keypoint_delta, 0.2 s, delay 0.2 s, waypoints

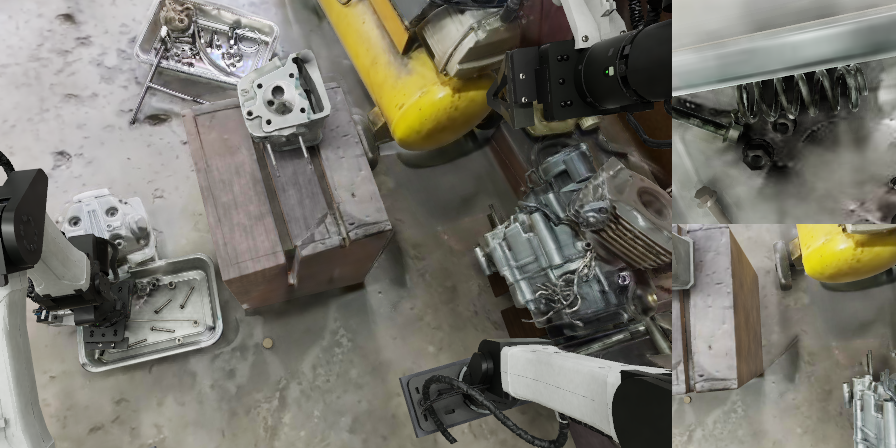R 262 398 307, -13 89 44, 97 2 25, 94. L -283 978 150, 1 100 -4, -5 4 100, 74. Camera 1025, 12 93 35, 99 -13 0

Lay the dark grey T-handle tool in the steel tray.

R500500500 L497520506503497467499503547
